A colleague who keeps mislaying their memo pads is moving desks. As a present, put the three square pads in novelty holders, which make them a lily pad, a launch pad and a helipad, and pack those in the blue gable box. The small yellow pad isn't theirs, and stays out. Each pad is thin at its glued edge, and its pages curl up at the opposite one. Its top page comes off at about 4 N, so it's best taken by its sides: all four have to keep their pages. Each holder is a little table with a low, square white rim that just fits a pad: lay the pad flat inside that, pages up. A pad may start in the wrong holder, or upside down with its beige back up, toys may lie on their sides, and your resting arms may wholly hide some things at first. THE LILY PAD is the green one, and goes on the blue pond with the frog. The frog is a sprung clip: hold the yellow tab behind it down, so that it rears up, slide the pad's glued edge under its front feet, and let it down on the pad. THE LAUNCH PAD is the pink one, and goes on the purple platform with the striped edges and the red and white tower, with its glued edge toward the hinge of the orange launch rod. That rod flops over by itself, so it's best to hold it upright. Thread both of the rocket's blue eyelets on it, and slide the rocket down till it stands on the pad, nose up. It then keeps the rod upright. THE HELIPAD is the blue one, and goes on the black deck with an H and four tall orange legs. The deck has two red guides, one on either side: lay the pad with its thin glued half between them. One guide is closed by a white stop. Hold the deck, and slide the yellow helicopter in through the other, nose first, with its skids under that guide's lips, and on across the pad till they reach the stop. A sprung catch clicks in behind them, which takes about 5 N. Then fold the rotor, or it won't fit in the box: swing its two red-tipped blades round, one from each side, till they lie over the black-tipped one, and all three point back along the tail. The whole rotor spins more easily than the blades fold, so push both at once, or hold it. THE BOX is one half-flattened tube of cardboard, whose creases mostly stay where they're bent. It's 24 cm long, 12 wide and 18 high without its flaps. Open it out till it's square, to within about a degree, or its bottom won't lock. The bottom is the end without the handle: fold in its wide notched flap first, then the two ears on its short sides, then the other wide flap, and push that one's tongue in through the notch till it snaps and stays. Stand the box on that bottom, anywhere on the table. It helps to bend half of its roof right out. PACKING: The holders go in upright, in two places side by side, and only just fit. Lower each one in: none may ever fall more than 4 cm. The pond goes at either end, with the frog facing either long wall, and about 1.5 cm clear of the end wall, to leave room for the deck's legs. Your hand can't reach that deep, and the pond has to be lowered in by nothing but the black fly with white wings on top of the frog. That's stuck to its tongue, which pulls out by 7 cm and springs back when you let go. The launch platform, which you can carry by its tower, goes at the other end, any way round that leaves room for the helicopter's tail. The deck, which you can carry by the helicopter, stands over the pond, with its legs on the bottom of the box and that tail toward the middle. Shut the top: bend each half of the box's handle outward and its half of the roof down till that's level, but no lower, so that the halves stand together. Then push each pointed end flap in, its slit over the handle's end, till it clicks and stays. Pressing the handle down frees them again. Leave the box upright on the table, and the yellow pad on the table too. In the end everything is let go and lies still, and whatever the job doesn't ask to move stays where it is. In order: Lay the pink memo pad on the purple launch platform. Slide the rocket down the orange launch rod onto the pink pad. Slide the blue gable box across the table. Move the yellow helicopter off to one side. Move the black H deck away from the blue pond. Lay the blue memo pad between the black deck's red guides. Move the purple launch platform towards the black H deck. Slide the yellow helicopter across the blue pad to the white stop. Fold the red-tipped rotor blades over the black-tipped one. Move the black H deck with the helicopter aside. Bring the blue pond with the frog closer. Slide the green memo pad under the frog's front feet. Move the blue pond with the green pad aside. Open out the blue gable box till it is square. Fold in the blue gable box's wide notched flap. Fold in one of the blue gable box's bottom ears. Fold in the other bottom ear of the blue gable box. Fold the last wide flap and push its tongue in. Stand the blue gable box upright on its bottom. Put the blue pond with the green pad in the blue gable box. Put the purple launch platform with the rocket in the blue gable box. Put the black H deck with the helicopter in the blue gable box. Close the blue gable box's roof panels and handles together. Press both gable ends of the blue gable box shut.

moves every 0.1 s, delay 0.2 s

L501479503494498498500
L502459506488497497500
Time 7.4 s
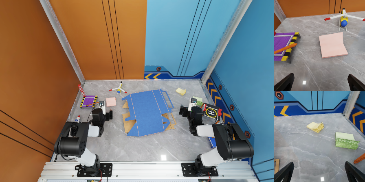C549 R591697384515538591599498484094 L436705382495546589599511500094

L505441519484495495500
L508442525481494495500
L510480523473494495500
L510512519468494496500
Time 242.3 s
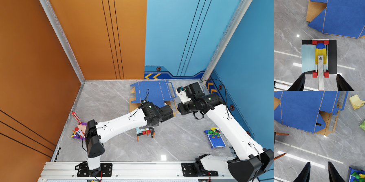C549 R563663355488589544594497533034 L511670337492590543598500518055

R494493501503498505500 L500498508508498501500
R493493501503498505500 L500498508507498501500
R494493501503498504500 L500499508507498501500
R495493502504498504500 L500499508507498501500
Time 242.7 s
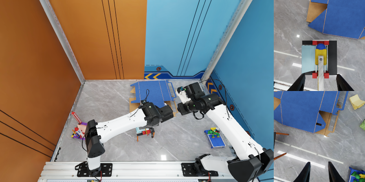C549 R563663355487589544594497533034 L511670338492590543598500519055

R495493502504498504500 L499498508507498501500
R495493501503498503500 L499498508507498501500
R496494501503498503500 L499498508507498501500
R496495501503498503500 L499498508507498501500
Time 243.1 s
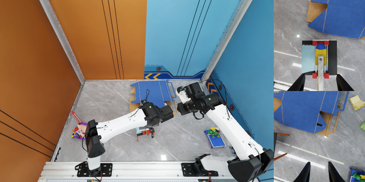C549 R562662355487588545594497533034 L511670338491590543598500519055

R496494501503498503500 L499498508507498501500
R496494501503498503500 L500499507506499500500
R496495501503498503500 L500500505505499500500
R496494501503499503500 L500499503503499500500
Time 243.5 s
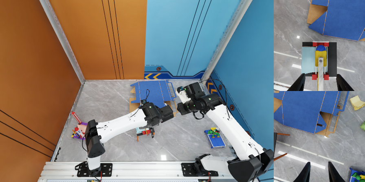C549 R562662355487588545594497533034 L511670339491589546598500520055

R496494501503499503500 L500498502
R496495501503499503500 L500498501
R496494501503499503500 L500498501
R496495501503499503500 L500498501
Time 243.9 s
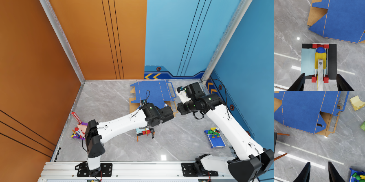C549 R562662355487588545594497533034 L511670339490587547598500521055

R496495501503499503500 L500498501
R496494501503499503500
R496495500502499503500
R496495500502499504500 L499509503
R496495500502499504500 L499518505
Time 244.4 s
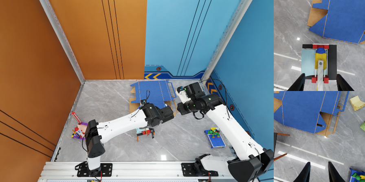C549 R562662355487588545594497533034 L511670340490587548598500521055

R496495500503498503500 L498517504
R496495500503499503500 L499513505
R496495500503499503500 L501509506502501497500
R496495501502499503500 L499509506
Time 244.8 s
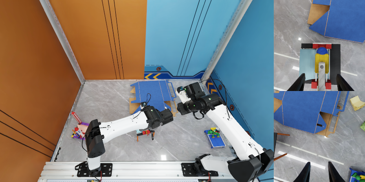C549 R562662355487588545594497533034 L510676340488587548598502521055

R496495501502499503500 L499505507501501497500
R496495501502499503500 L499502507501501497500
R496495501502499503500 L498501507501501497500
R496495501502499503500 L497501505
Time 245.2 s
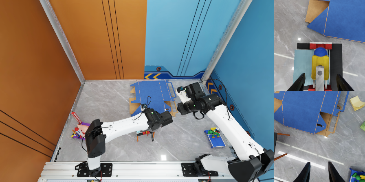C549 R562662355487588545594497533034 L511681340488587548598502521055

R496495501502499503500 L497501505
R496495501502499503500 L498500505
R496495501502499503500 L497498504
R496495501502499503500 L497496503
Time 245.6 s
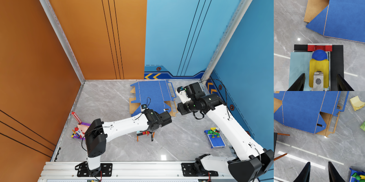C549 R562662355486588545594497533034 L511684341488587548598502520055

R497495501502499502500 L497494503
R498496501 L497493503
R499496501 L497492502
R499496501 L496492502
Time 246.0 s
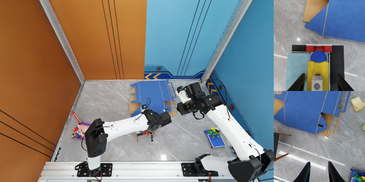C549 R561662355485588545594499534034 L511685342489587548598501520055

R499496501 L496492502
R499496501 L496492502
R499496501 L496492502
R499497501 L496492502
R499497501 L497493501
R500498500 L498497500
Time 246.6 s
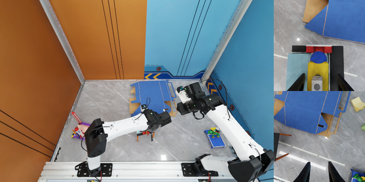C549 R561662355485588545594499534034 L511685342489587549598501520055

hold
L499502499
L500502499
L500502499
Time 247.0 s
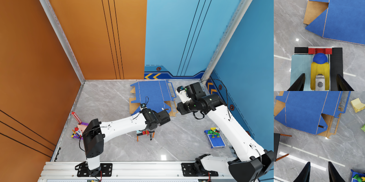C549 R561661355484587546594499534034 L510683343491586549598499520055

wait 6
L500502499499500500495
L500501499499500500495
L500501500500500500490
L500501500500500500490
L500501500500500500490
